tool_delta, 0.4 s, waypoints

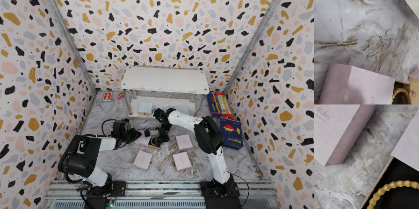R 18 820 362, -34 87 -37, -25 30 92, 7. L -99 821 425, 66 59 46, 64 -76 5, 4. Camera 870, 1 77 64, 100 -2 0

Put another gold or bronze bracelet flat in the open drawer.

R498510503495502497493 L483476501510495493501
